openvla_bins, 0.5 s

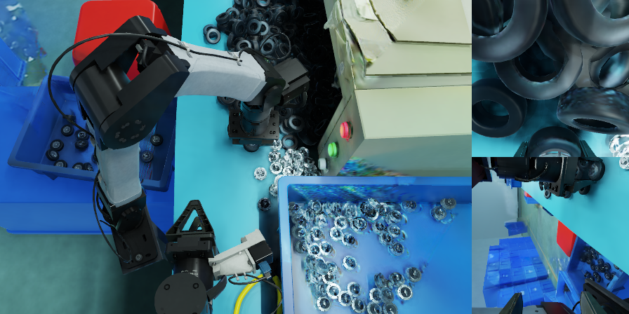R -62 94 574, -2 -74 67, 8 67 74, 47. L 35 -33 803, -1 39 92, 100 3 0, 37. Camera 744, 0 -38 -92

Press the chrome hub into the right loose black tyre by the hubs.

128 124 131 130 128 128 133 127 126 124 129 128 128 76
